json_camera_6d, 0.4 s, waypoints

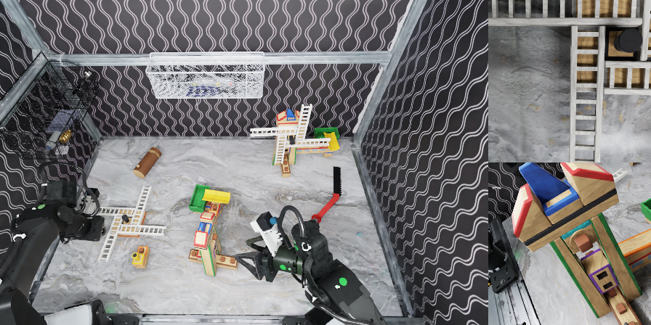R 4 221 688, -86 -1 50, 47 -37 80, 57. L -456 211 844, -2 36 93, 100 5 1, 45. Camera 914, -1 -62 -79
{"right": {"position": [0.004, 0.221, 0.688], "rotation": [-0.179, -0.928, -0.327, 0.472, -0.373, 0.799], "gripper": 0.057}, "left": {"position": [-0.456, 0.211, 0.844], "rotation": [0.041, -0.931, 0.364, 0.999, 0.046, 0.006], "gripper": 0.045}}

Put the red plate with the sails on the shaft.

{"right": {"position": [0.004, 0.221, 0.688], "rotation": [-0.179, -0.928, -0.328, 0.471, -0.374, 0.799], "gripper": 0.058}, "left": {"position": [-0.446, 0.235, 0.862], "rotation": [0.055, -0.912, 0.406, 0.998, 0.038, -0.050], "gripper": 0.046}}
